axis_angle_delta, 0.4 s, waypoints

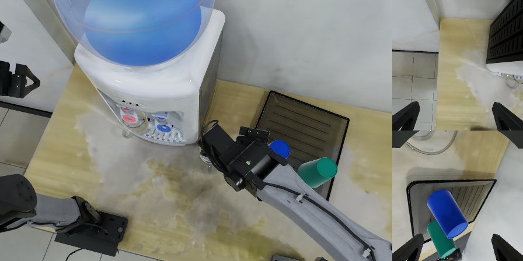R 268 -90 164, 53 -25 -81, 84 9 53, 91. L 272 485 296, 44 -1 -90, 3 -100 2, 92. Camera 58 14 806, 34 8 -94, 22 -97 0

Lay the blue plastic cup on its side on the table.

right position: 1.9 -5.4 1.5; rotation: -0.74 0.51 0.44 35.9; gripper: 9.2
left position: 0.0 0.0 0.0
